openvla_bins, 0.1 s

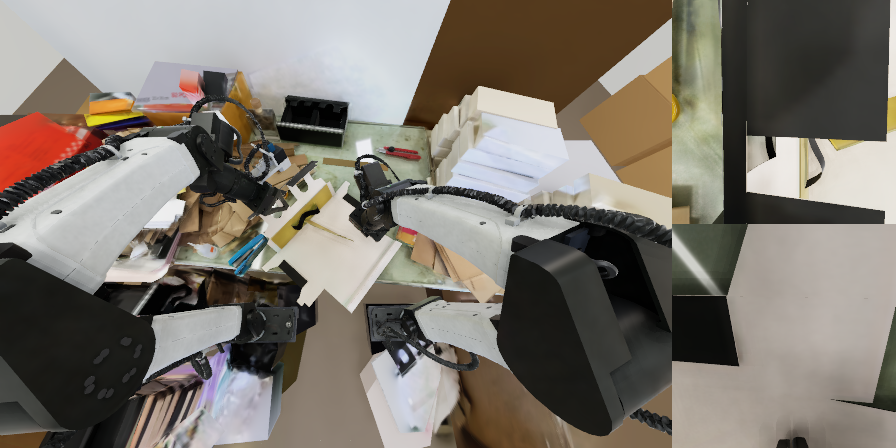R 80 11 572, -13 23 96, 73 68 -7, 2. L -149 -57 488, 44 19 88, 74 48 -47, 46. Camera 547, 1 -38 -92

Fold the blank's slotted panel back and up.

128 128 128 128 128 128 3 128 128 128 128 128 128 117
